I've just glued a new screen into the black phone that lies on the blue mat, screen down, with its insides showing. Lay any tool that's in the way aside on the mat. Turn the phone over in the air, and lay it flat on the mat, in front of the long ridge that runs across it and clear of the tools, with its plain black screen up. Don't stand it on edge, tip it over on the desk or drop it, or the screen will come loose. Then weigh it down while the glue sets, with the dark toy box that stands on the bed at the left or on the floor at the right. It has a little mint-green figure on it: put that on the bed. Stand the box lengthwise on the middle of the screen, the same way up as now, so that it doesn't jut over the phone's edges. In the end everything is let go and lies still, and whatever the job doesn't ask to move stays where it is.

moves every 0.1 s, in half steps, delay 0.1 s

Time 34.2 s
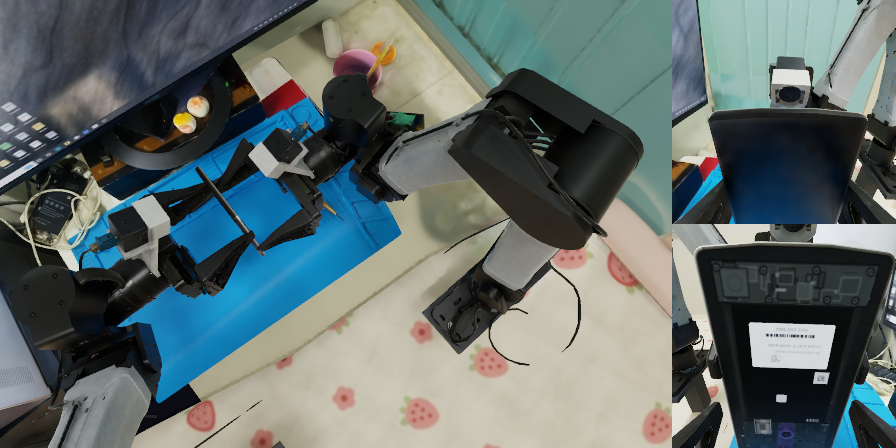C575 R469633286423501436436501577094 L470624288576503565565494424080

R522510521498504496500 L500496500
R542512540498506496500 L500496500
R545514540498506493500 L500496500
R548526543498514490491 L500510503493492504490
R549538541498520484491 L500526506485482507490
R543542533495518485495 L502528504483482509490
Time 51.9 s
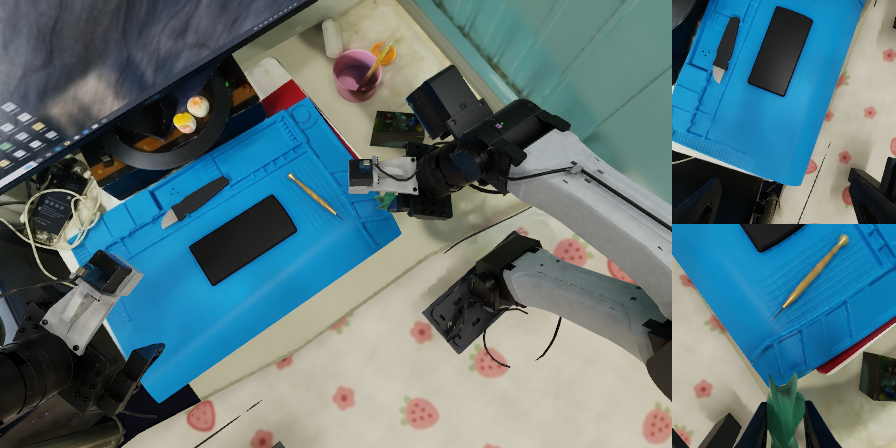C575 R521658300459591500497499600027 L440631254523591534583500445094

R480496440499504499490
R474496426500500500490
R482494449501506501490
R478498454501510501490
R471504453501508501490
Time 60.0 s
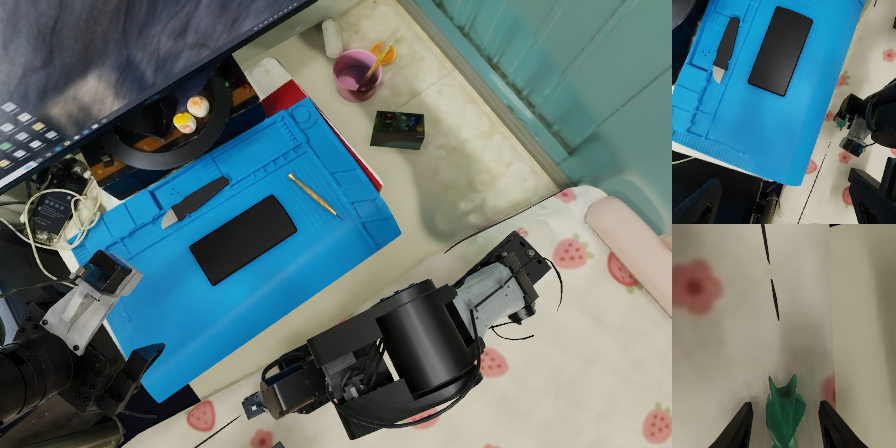C575 R480715231462591483457498590050 L440631254523591534583500445094

R504502501
R504470501
R504436501
R514408511
R522390518500504500500
R547392537501506496515
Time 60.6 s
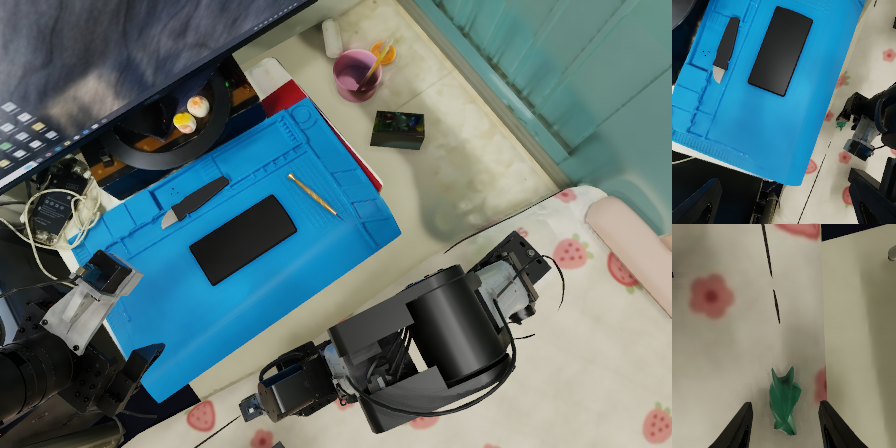C575 R480706231460590483457498590050 L440631254523591534583500445094

R573402556503510491515
R592410574505512489521
R601412580504514490514
R601422588505514489519
R604432597504514487513
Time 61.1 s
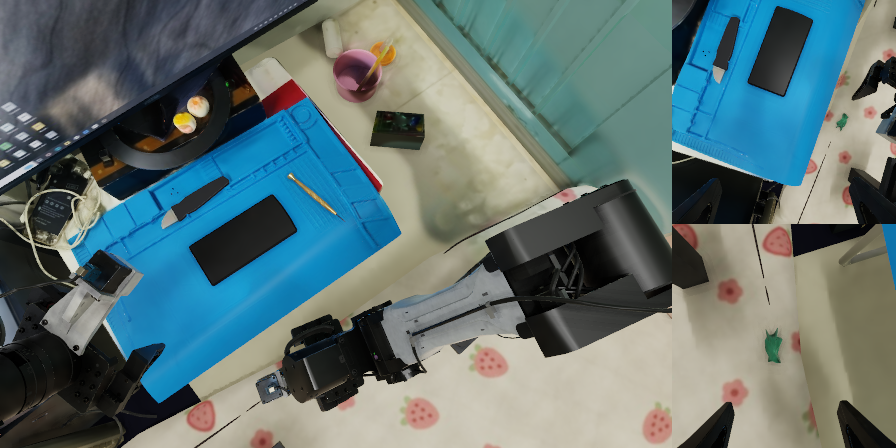C575 R491683241457589484462498592080 L440631254523591534583500445094

R595454597505510486512
R591474587505504483506
R586488575504500482500
R572498549502496483500
R567498548501494484500
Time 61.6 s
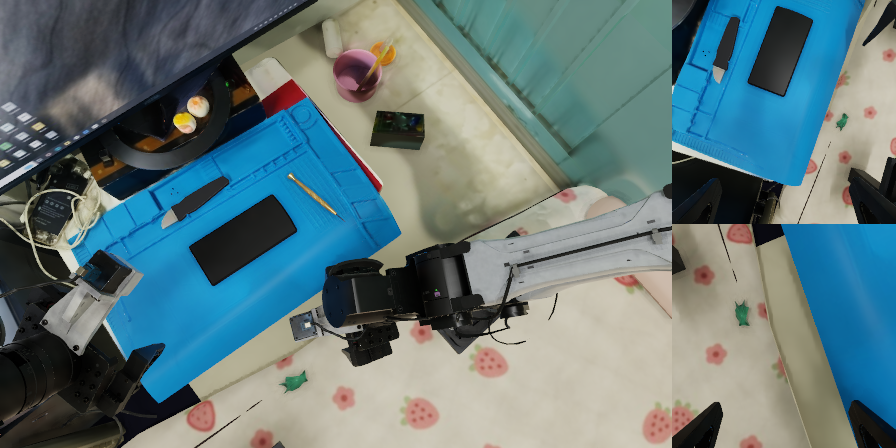C575 R502671260455589490472497596094 L440631254523591534583500445094

R565496551500494486500
R566492564500496489500
R556494543497492492500
R553496537497488492500
R550494540496486493500
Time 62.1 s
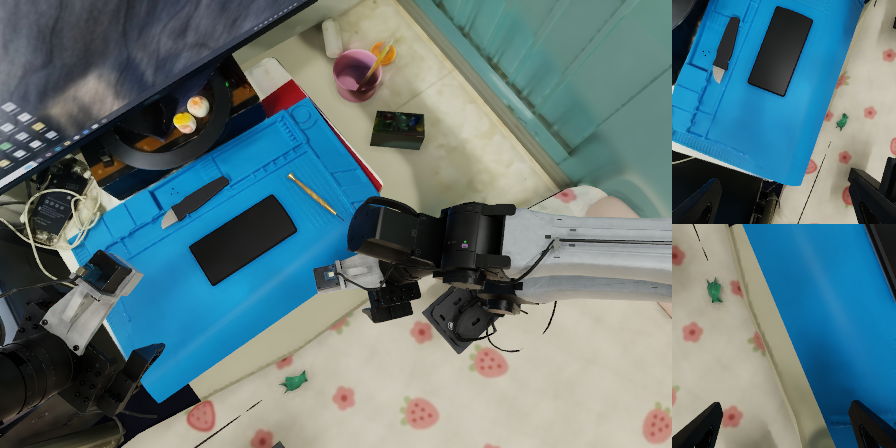C575 R510669273458590493477497597094 L440631254523591534583500445094

R549488556496488496500
R535484539496486499500
R528482535496482502500
R528486538496482502500
R532488556494490503500
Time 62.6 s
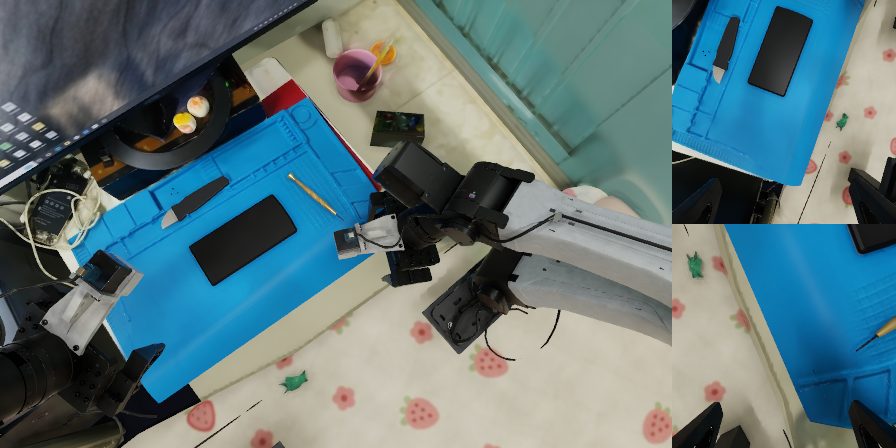C575 R518669286461592493478499598094 L440631254523591534583500445094

R522486538496488504500
R516490538497486506500
R516492544497488506500
R522498560496494504500
R515494545497494506500
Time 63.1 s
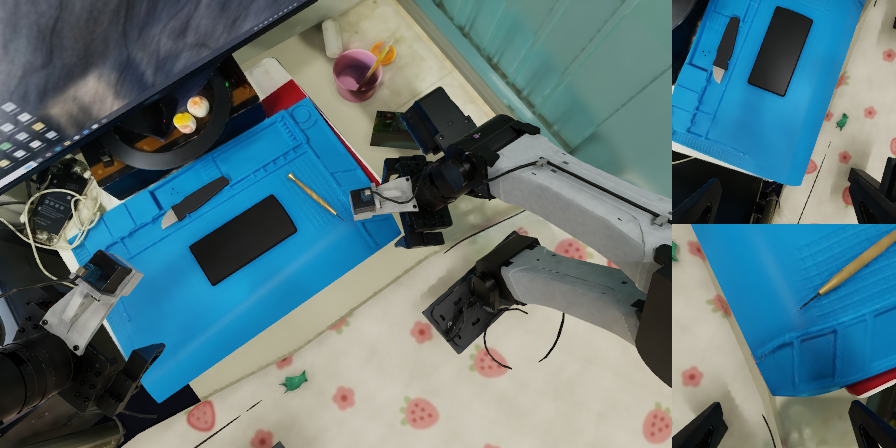C575 R524670300462592492480500598094 L440631254523591534583500445094

R509498545499492507500
R508500552500496508500
R511506569499500507500
R507502554502500507500
R503504555502500507500
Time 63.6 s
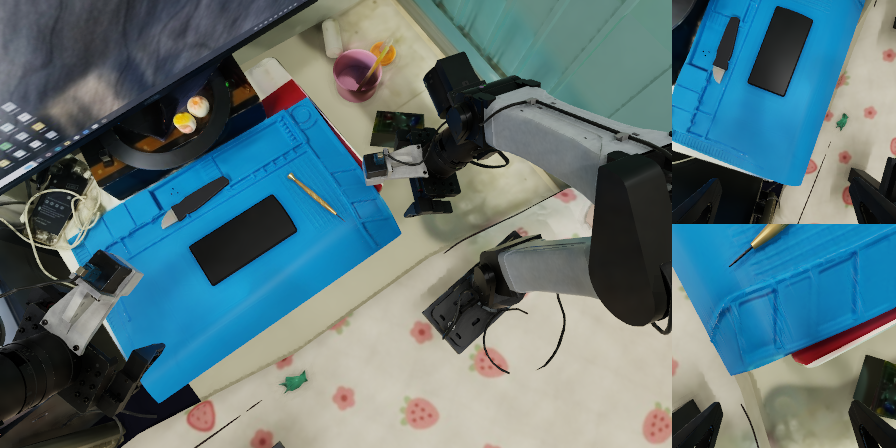C575 R528673313462592492483501598094 L440631254523591534583500445094

R503510558502502507500
R507518571499506507500
R505512555500506506500
R501512554500506506500
R500516558500506506500
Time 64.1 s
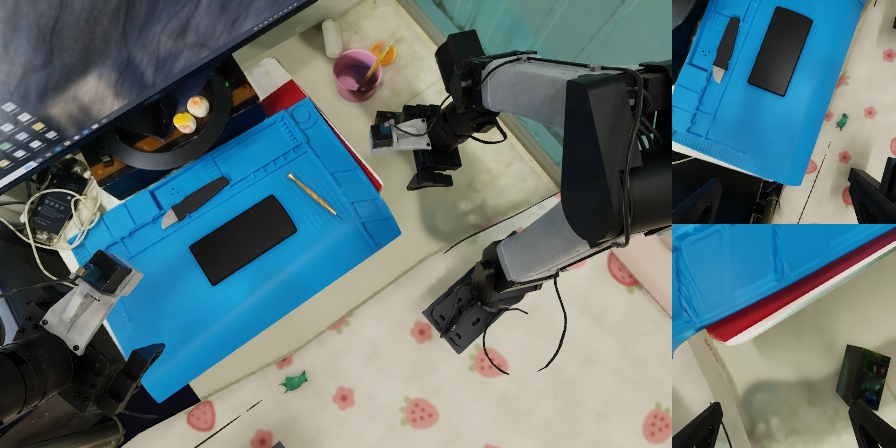C575 R531678326461592495487500599094 L440631254523591534583500445094

R503526569497510506500
R502520552497508506500
R502520552499510504500
R501524554499510504500
R503532566497512506500
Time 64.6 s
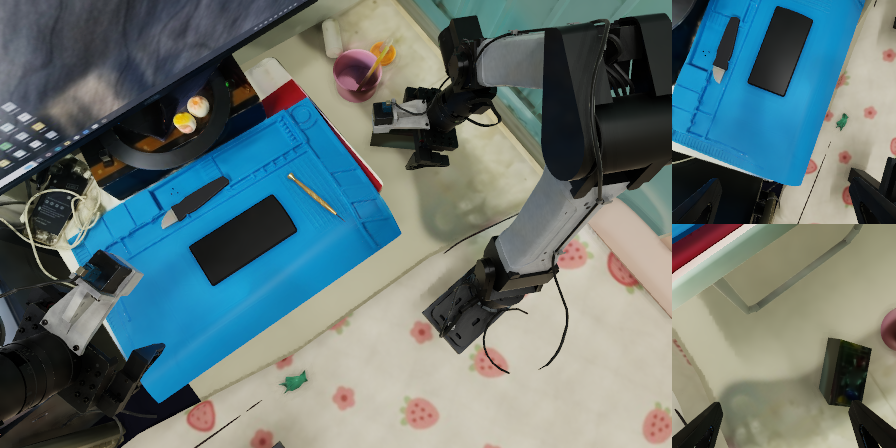C575 R532685339461592498492499600094 L440631254523591534583500445094

R502524549496512504500
R504524551496512504500
R501526554496514504500
R504536565496516504500
R504530545493514504500
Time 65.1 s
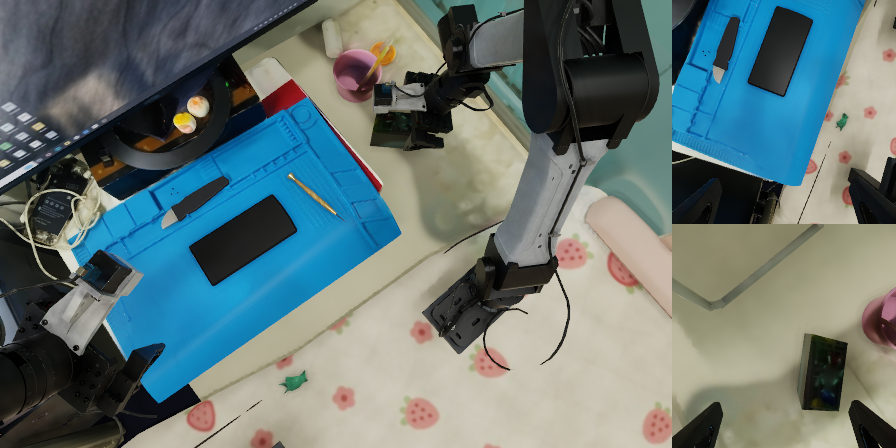C575 R534692352461592501497497600094 L440631254523591534583500445094

R505530544493514504500
R502532544493514504500
R502536547493516504500
R502528532493514504500
R500526517492510503500
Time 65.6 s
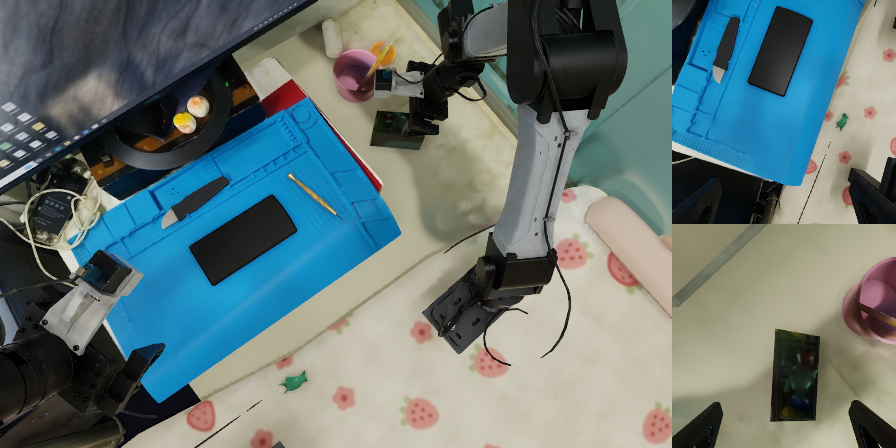C575 R535701363461592504504497600094 L440631254523591534583500445094

R499524507493508504500
R497526503493508504500
R497526497492506503500
R499520499492506503500
R497516500494506503500
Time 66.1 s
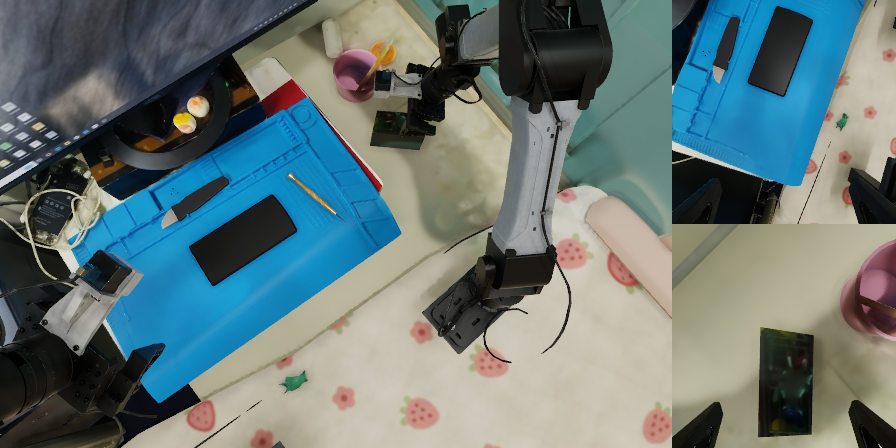C575 R535707366461592505506498600094 L440631254523591534583500445094

R497512500494506503500
R499514499494506503500
R498516496492506503500
R498512496492506503500
R500504494492506503500
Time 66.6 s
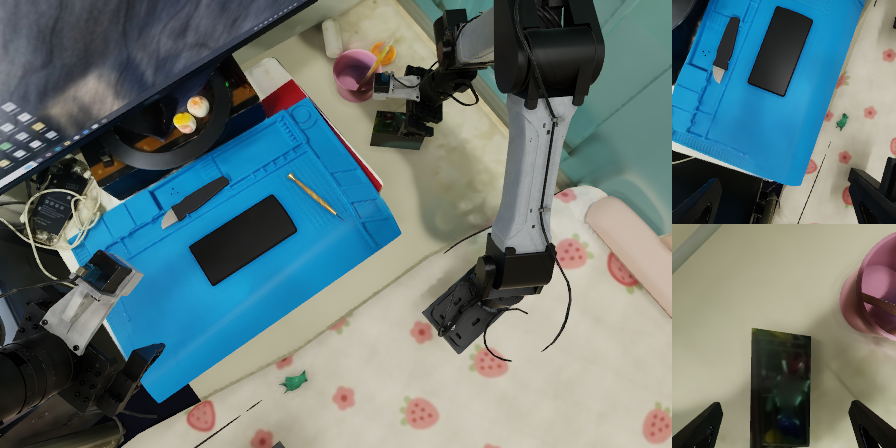C575 R535711367461592505507497600094 L440631254523591534583500445094

R498498493492504503500
R498498493492504503500
R498498493492504503500
R498500487492504503500
R498500484492504503500
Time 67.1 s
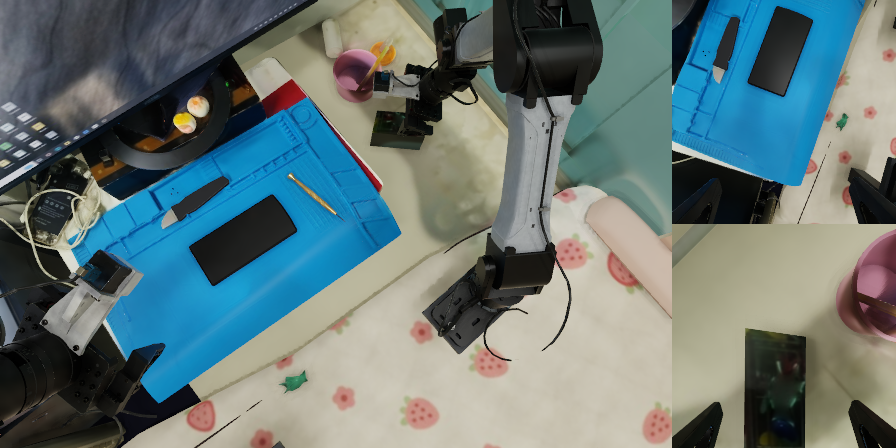C575 R535711368460592506507496600094 L440631254523591534583500445094

R498500484492504503500
R500500483490504502500
R500502483489504503500
R500502483489504503500
R498500482489504503500
R498500482489504503500
R498500482489504503500
R498500482489504503500
R498500482489504503500
R498500484490504502500
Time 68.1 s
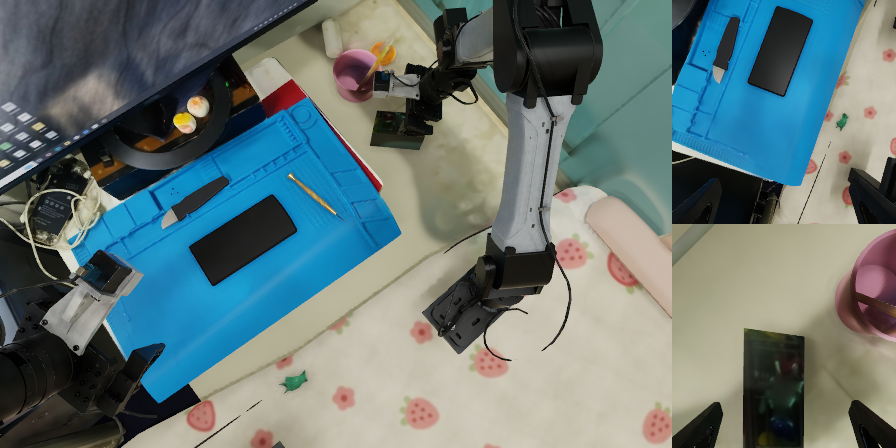C575 R535711368460592506507496600094 L440631254523591534583500445094

R498500487492504503500
R497500492494502503500
R497500494
R497500494
R498500496
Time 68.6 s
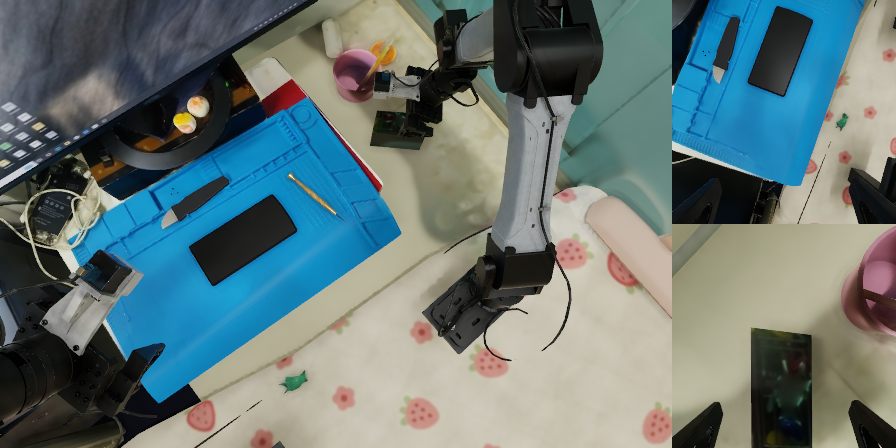C575 R536711367460592504509499600094 L440631254523591534583500445094

R498500496
R498500496
R497500497
R496500496
R497500497
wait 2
R497522497
R496540496
R496552496
R497536503
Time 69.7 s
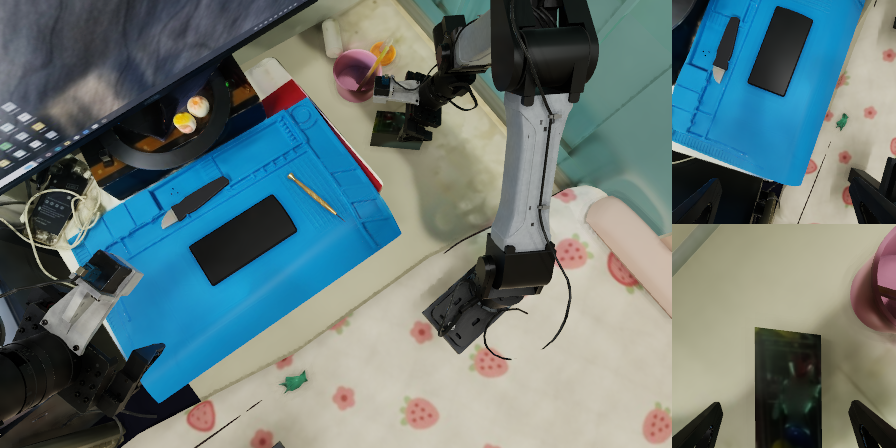C575 R536715365460592502509502600094 L440631254523591534583500445094

R496526513507500501500
R495520517508500500500
R495522517507500501500
R496522513
R497518511
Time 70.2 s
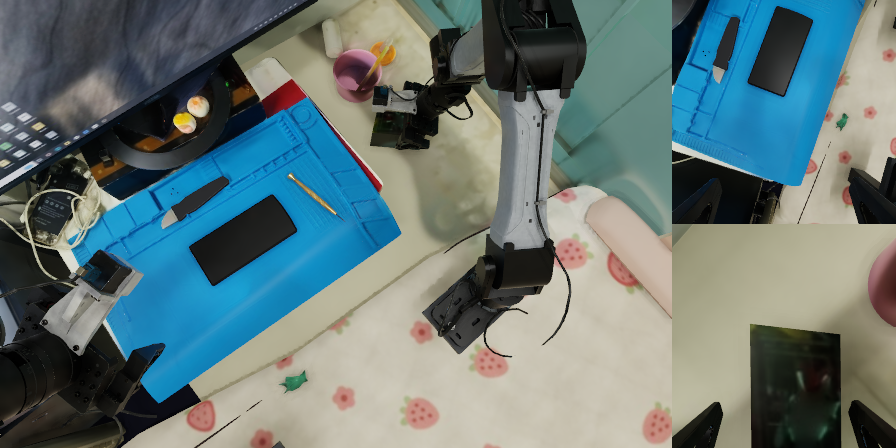C575 R536721364460592501509503600094 L440631254523591534583500445094

R497516511
R497514511506500500500
R497516511
R496510510
R497506511506500500460
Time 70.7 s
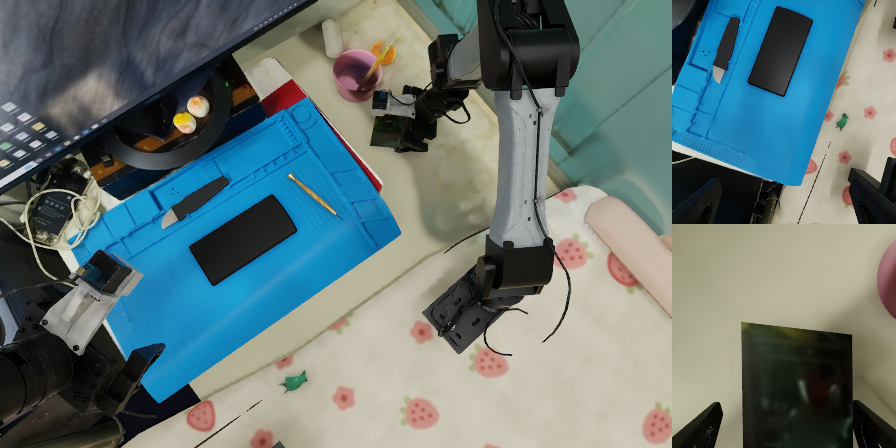C575 R536725364460592502509502600094 L440631254523591534583500445094

R497502511506500500460
R499500510504500501460
R499500504503500500479
R499500504503500500480
R496500504503500500480
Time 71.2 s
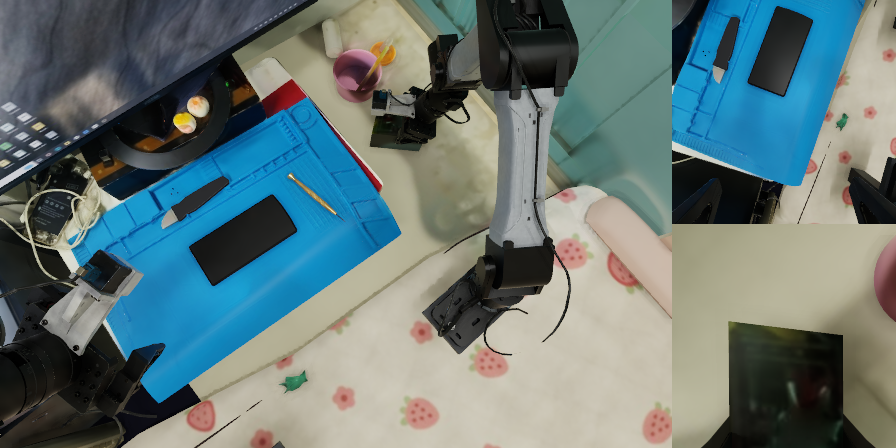C575 R536725365460592503510501600056 L440631254523591534583500445094

R499500504
R499500504
R499500504
R499500504
R499500504
R499502504
R499500504
R499500504
R499500504
R499500504
R499502504
R499502504
R499500504
hold
R500468503
R500436503
R499406499503496500490
R497378500503494500490
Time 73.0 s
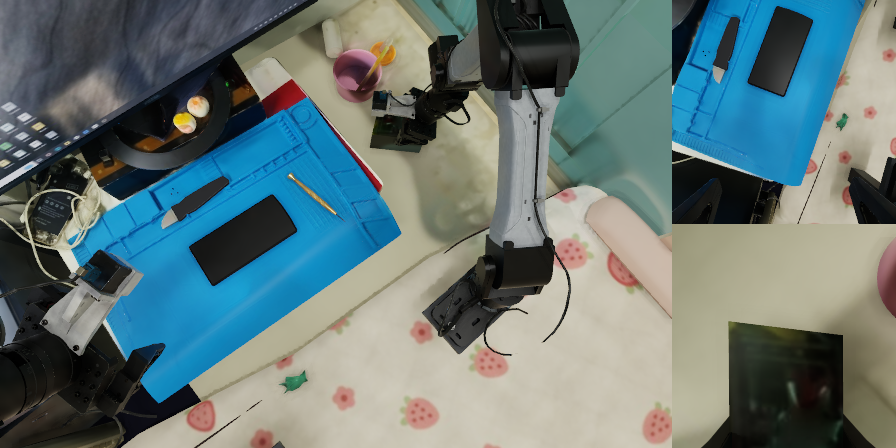C575 R536724364460592501510503599056 L440631254523591534583500445094

R494354503507490501490
R493346493507488501490
R489344471503482500490
R488344455500478500490
R483344445497474500490
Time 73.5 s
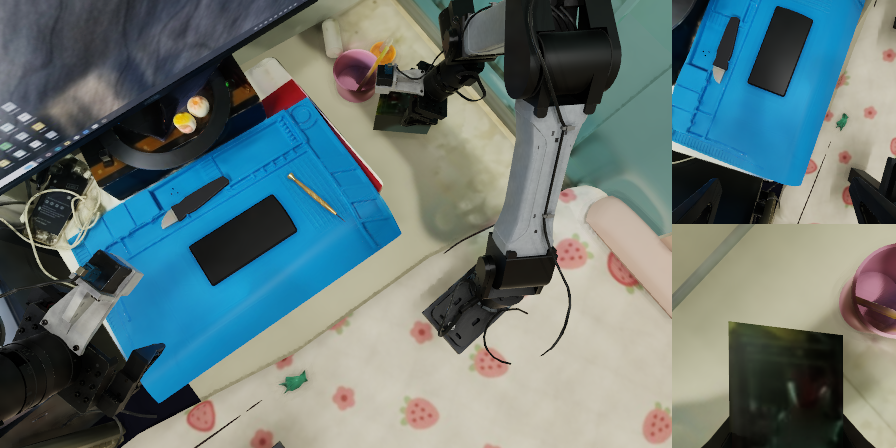C575 R535700364460591503507500600056 L440631254523591534583500445094

R480342437497472500490
R473344430497470500490
R466344429497468500490
R450350427500462500490
R440356421500460500490
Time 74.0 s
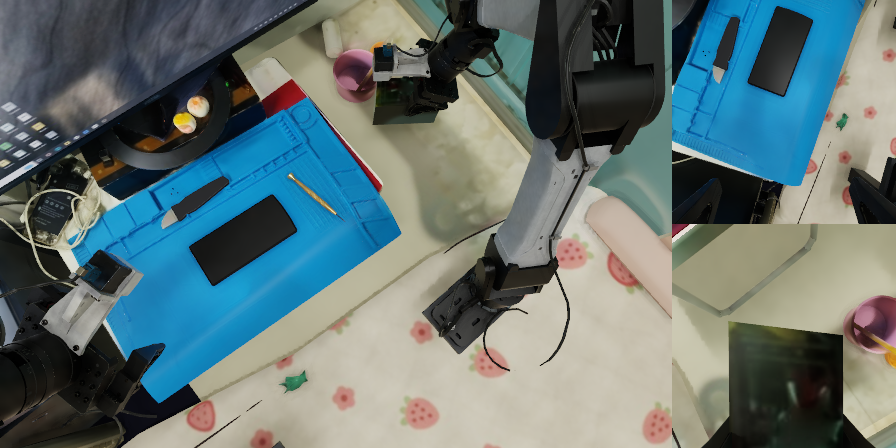C575 R531674355460592496493501600056 L440631254523591534583500445094

R435384418500462500490
R437408418499464501490
R442424425500468500490
R462442447501478501490
R458442451504482501490
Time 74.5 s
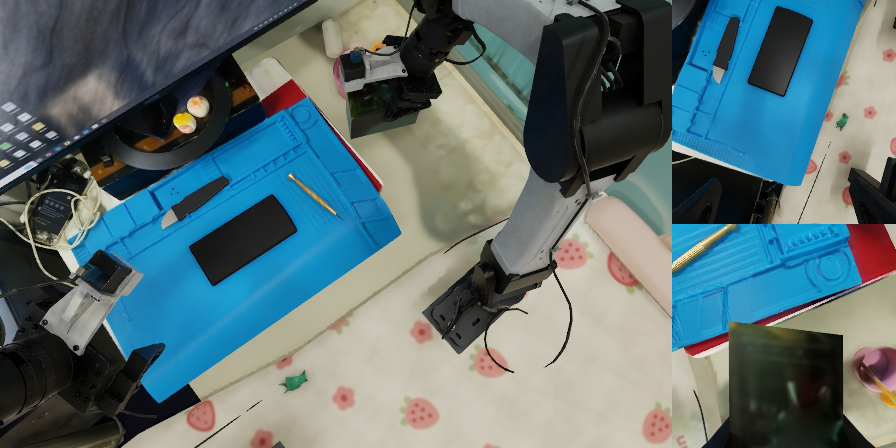C575 R518660342462592486472503596056 L440631254523591534583500445094

R452442449506482503490
R439440439506482503490
R452446451506486503490
R455450451506490503490
R454454450506492503490
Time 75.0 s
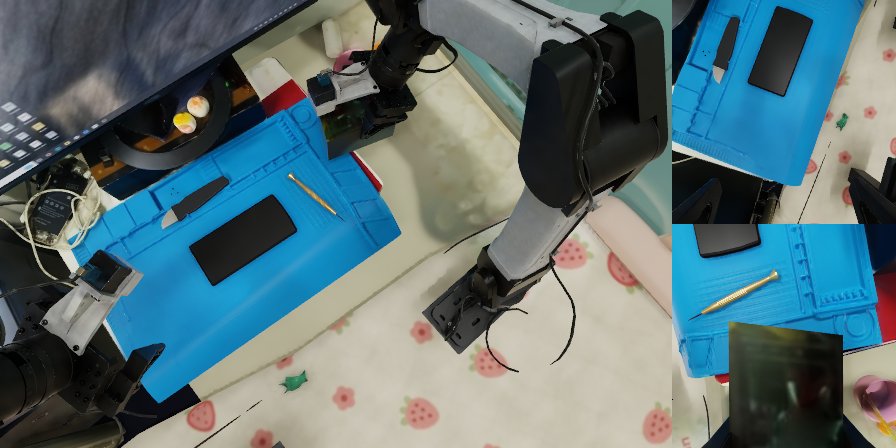C575 R508655333465592481460504592056 L440631254523591534583500445094

R442452442506492503490
R452456451506492506490
R454460453506494506490
R452462454506496506490
R441462446506494506490
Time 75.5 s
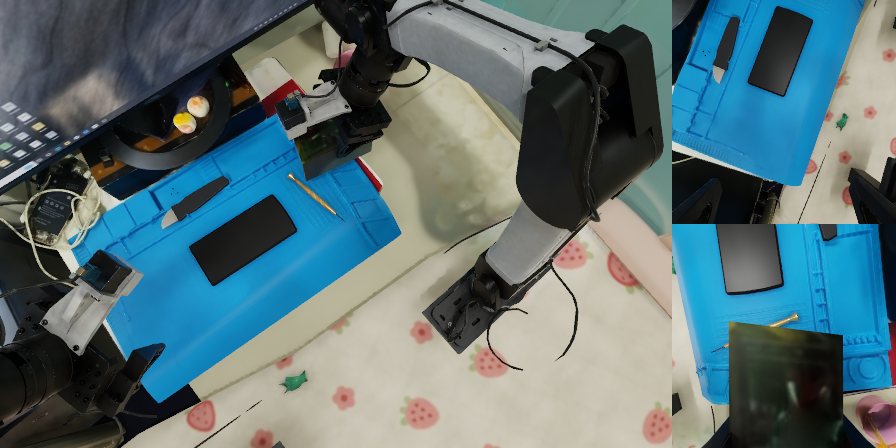C575 R498653323467592478455505589056 L440631254523591534583500445094

R452464454507494507490
R450462457507496507490
R448462459510498507490
R437460450510496507490
R445460462510496510490
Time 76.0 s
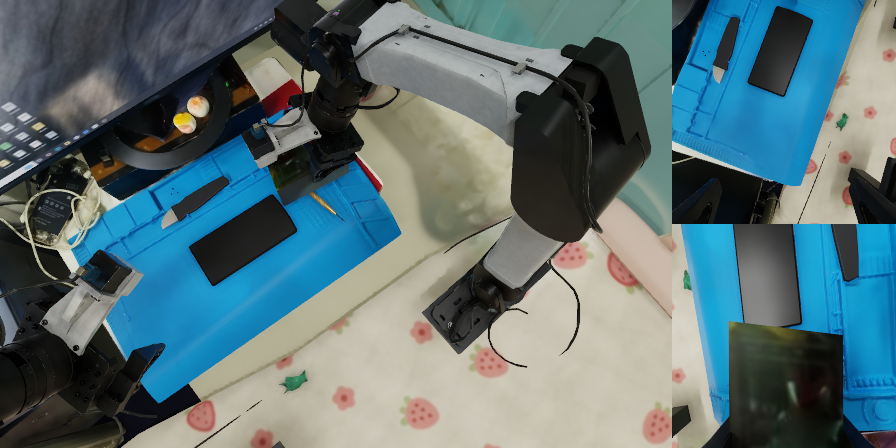C575 R488653312470592475450507587056 L440631254523591534583500445094

R443458464509498511490
R438462466509498511490
R428462459510496510490
R437466465509496511490
R438476466506498508490
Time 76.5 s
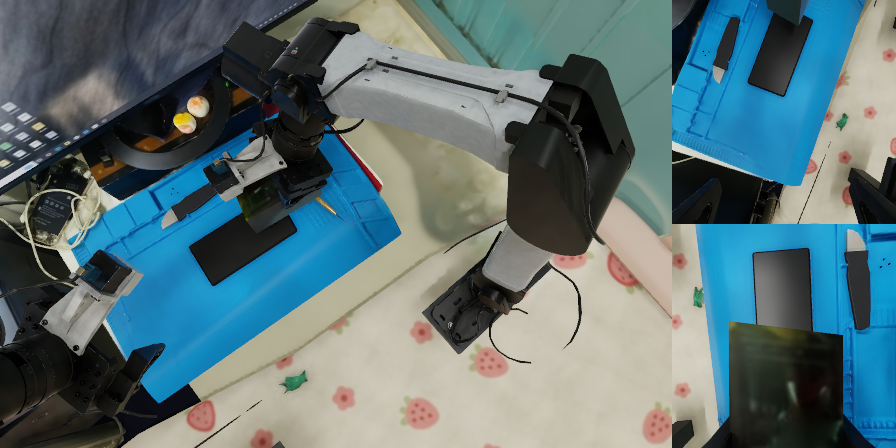C575 R478650301470592475446505584056 L440631254523591534583500445094

R444484469506500506490
R439484469507498507490
R443480467507496510490
R453486480507498510490
R465492494507500510490
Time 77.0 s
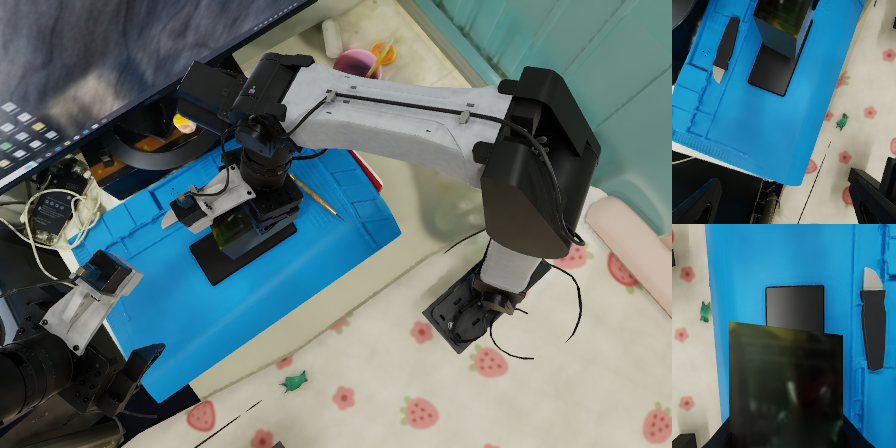C575 R470652292472592474444506582056 L440631254523591534583500445094

R469498501507500510490
R472498501507500510490
R474498498507498510490
R477500495506498508490
R480504495506496508490
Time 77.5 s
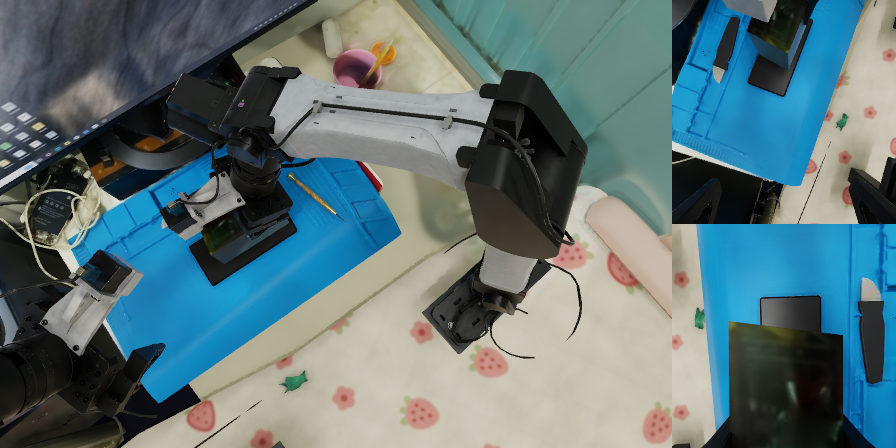C575 R466654292471592475444505583056 L440631254523591534583500445094

R481506493504498507490
R484502496504498507490
R486496497504498507490
R487490499506498508490
R487488499506498508490
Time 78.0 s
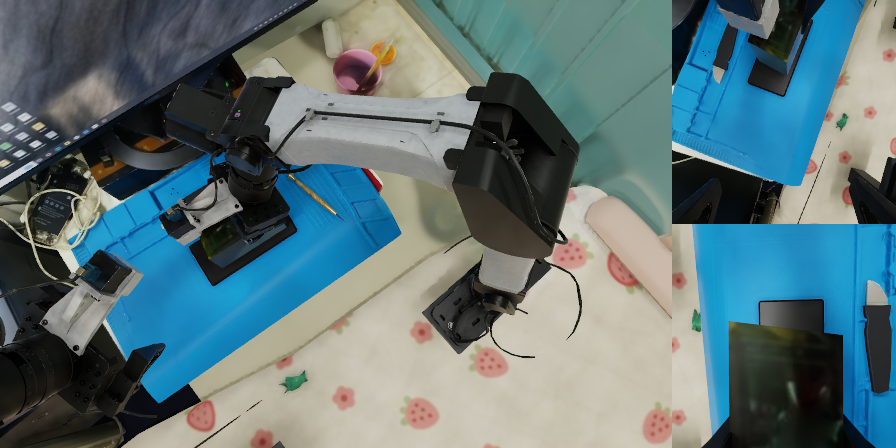C575 R465656291471592475444505583056 L440631254523591534583500445094

R490488499504498507490
R490486499504496507490
R490486499504496507490
R490486499504496507490
R490486499504498507490
R490486499504498507490
R490486499504498507490
R492486500504498507490
R492488500506498506490
R493488502506498506490
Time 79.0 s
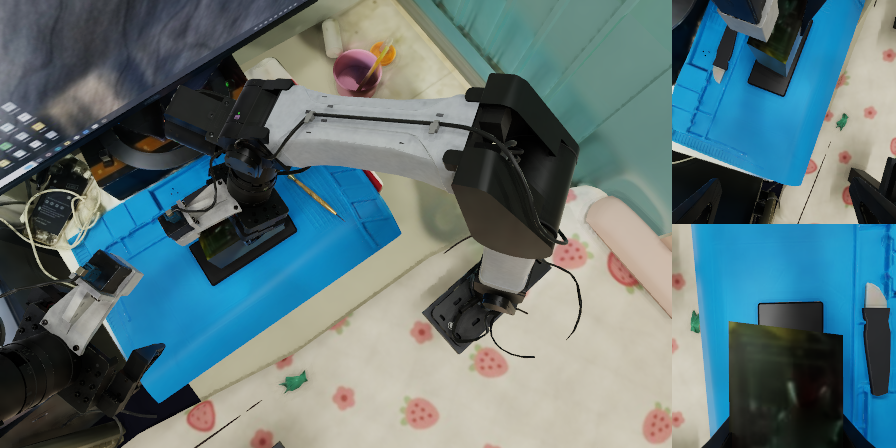C575 R465656290470592475444504583056 L440631254523591534583500445094

R493488502504498504490
R494488503503498506490
R494488503503498506490
R494494503503498506490
R492498503503498506490
R493500502503498506490
R493506502
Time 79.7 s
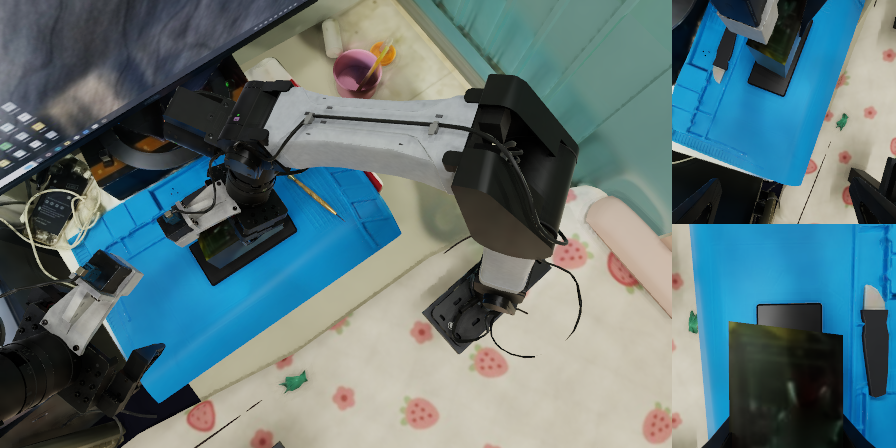C575 R464657290470592476444503582056 L440631254523591534583500445094

R494510503
R494510503
R492512503
R492514503
R492512503
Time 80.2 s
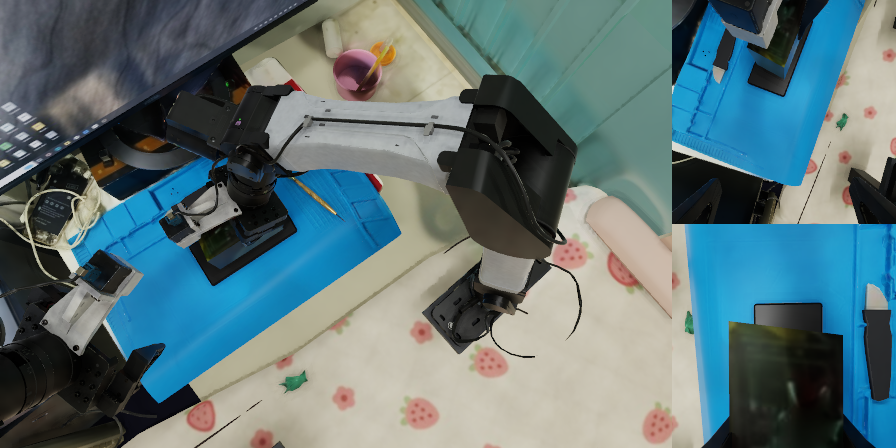C575 R464659290469592476444503582056 L440631254523591534583500445094

R493512502
R494514503
R496512502
R496514502
R494514503
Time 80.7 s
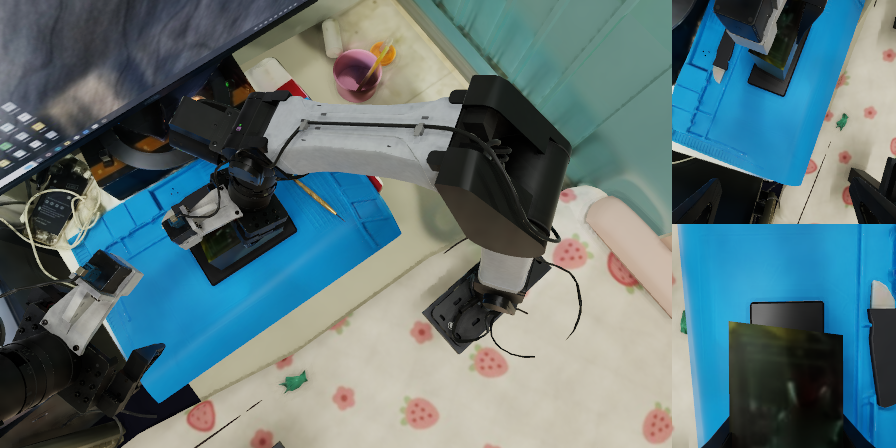C575 R464662291469592476444503582056 L440631254523591534583500445094

R493514502
R493514502
R494508503
R496504502
R497504500
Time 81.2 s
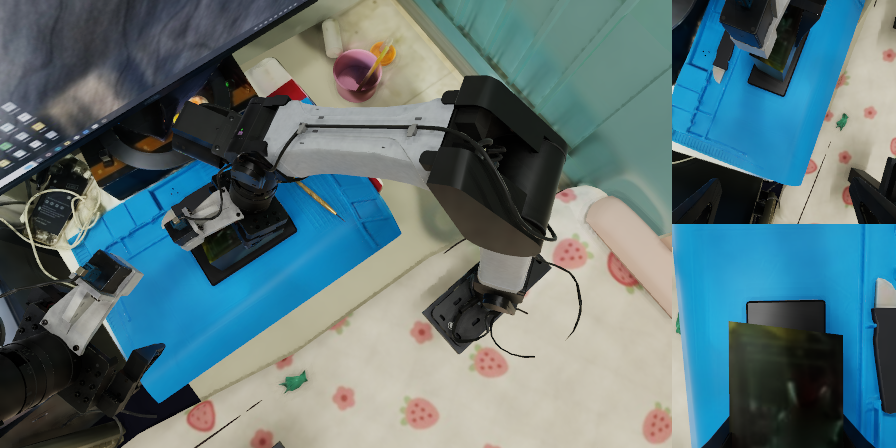C575 R463664291469592476444502582056 L440631254523591534583500445094

hold
hold
hold
hold
R500502500501498501540
R500502500501500501540
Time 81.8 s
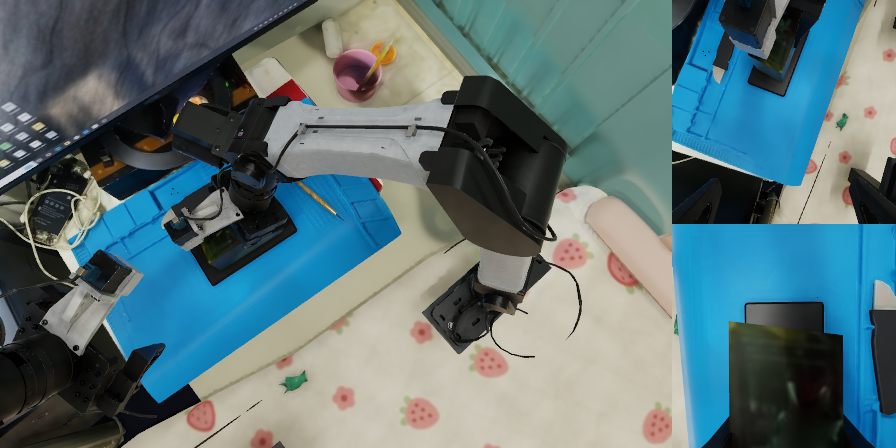C575 R463664291468592476443502582061 L440631254523591534583500445094

R503502500501500499528
R504502498
R506502500
R506502500
R506502500
R506472500
R506444500
R511418505
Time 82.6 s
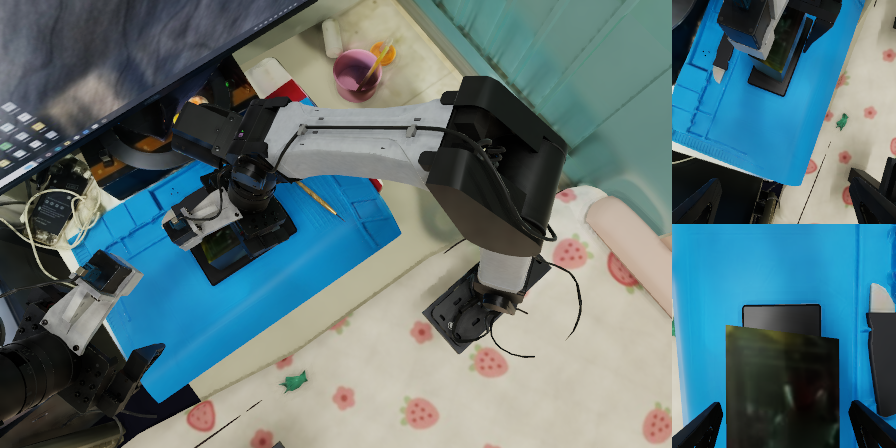C575 R462663291467592476443501582094 L440631254523591534583500445094

R521404512
R551402527
R577402541
R590414550
R587428545
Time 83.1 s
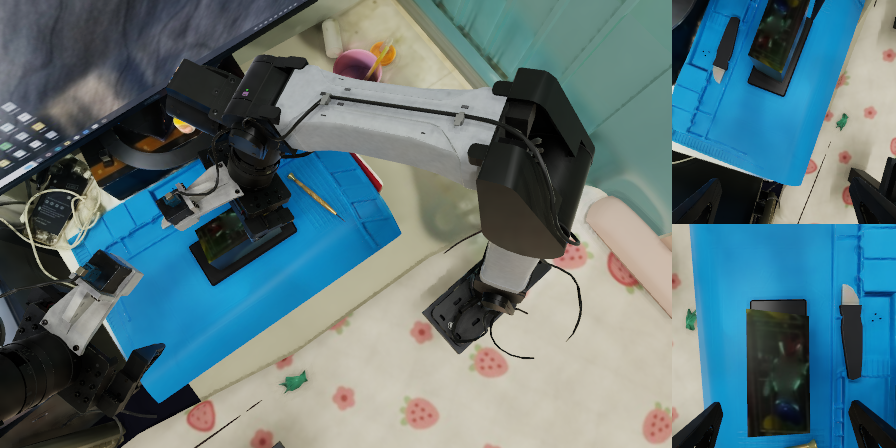C575 R467649296467592478444500583094 L440631254523591534583500445094

R574442530497494500500
R554458513497492500500
R544460509497492500500
R538458506497492503500
R537456511499496504500
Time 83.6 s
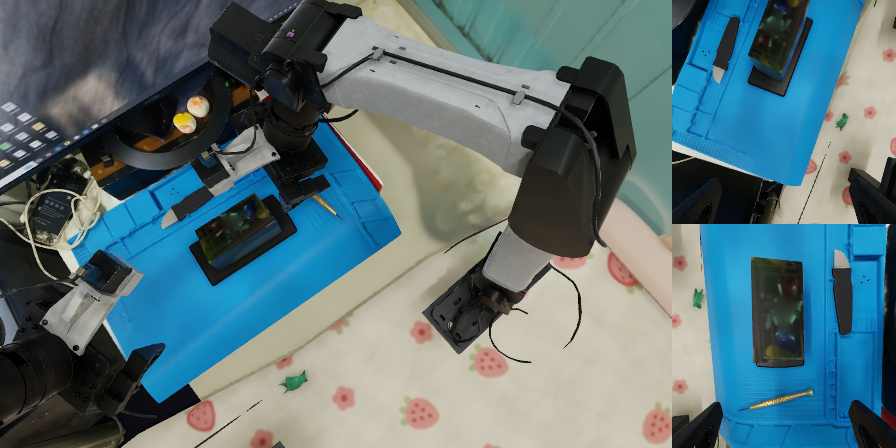C575 R478643303469592478444501583094 L440631254523591534583500445094

R536458512
R531462508
R526464502
R523466502
R523466502
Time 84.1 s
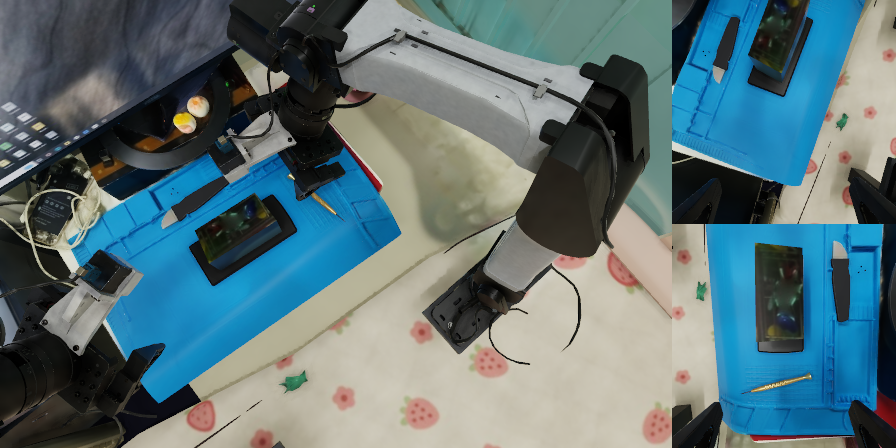C575 R482640306469592477444501583094 L440631254523591534583500445094

R524464504
R521466501
R516468498
R513470495
R511472494
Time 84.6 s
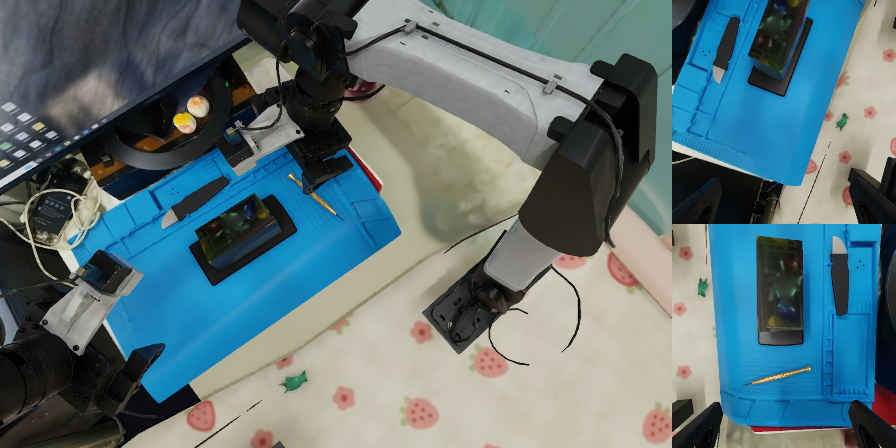C575 R484639308469592477443501582094 L440631254523591534583500445094

R510474496
R510474496
R510474496
R510474496
R508474494
R508474494
R507476496
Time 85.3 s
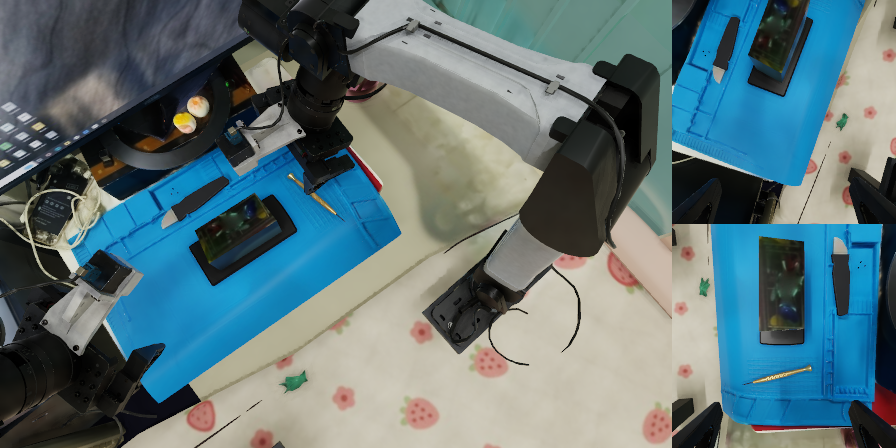C575 R485638308469592477443501582094 L440631254523591534583500445094

R506482497
R506484497
R506486497
R506486497
R506486497
R506486497
R506486497
R504486498
R501490499
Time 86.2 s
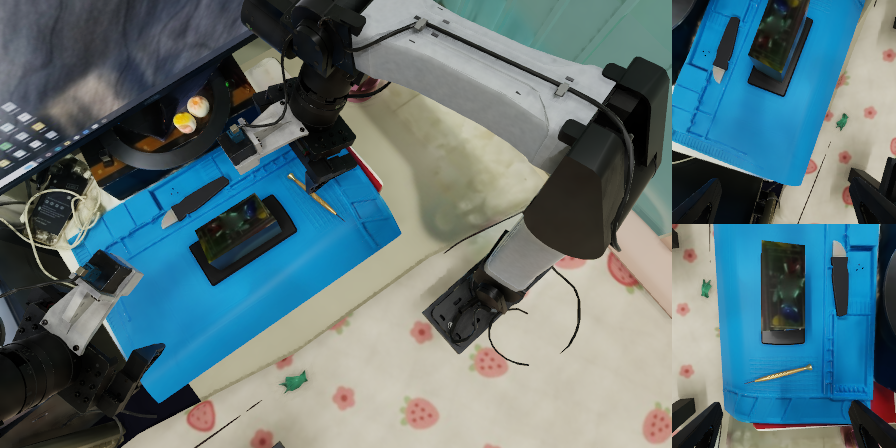C575 R485636307468592477443501582094 L440631254523591534583500445094

R501494499
hold
hold
hold
hold
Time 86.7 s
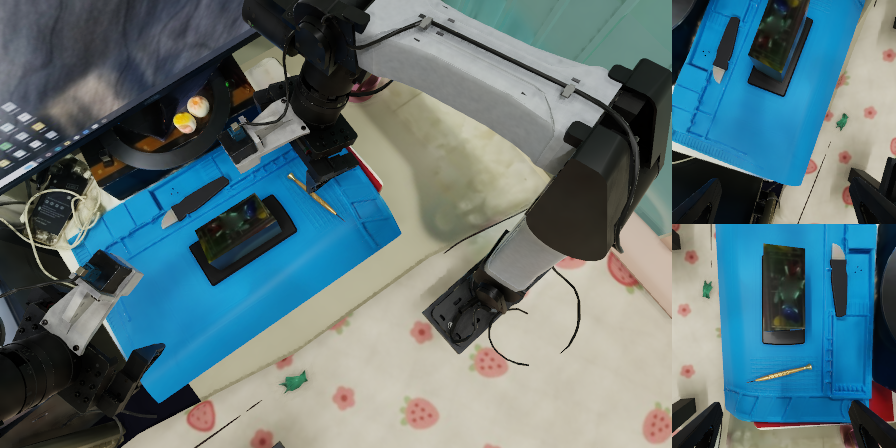C575 R485635307467592477443501582094 L440631254523591534583500445094

hold
hold
hold
hold
hold
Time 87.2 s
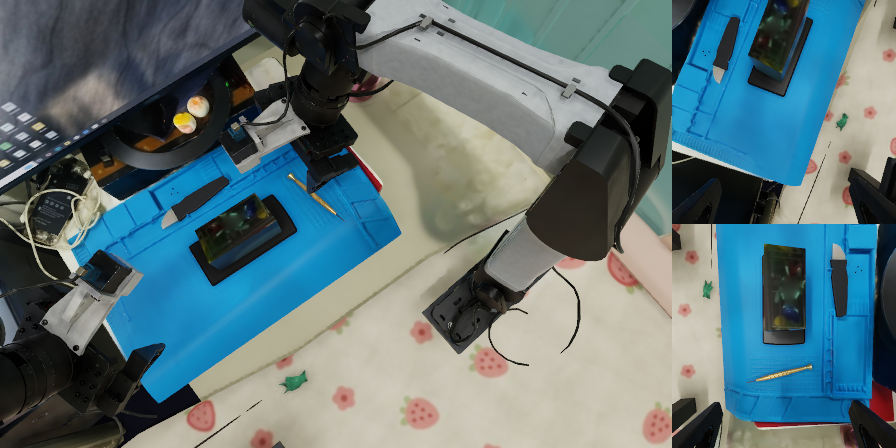C575 R486635307467592477443501582094 L440631254523591534583500445094

hold
hold
hold
hold
hold
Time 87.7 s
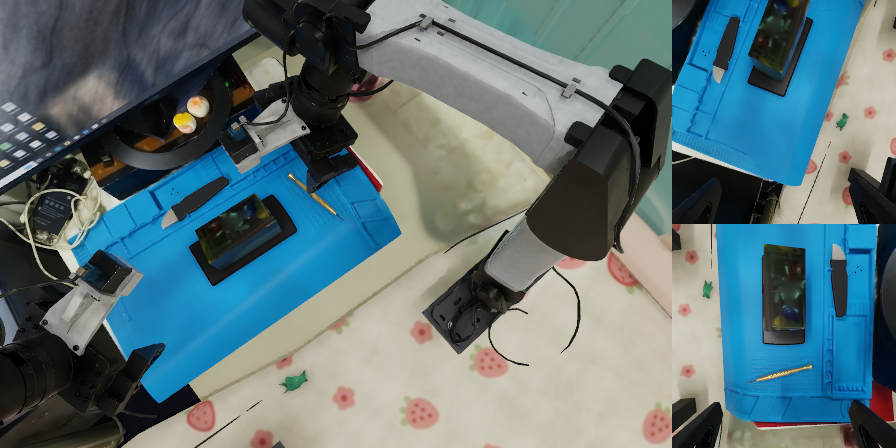C575 R486635307467592477443501582094 L440631254523591534583500445094

done
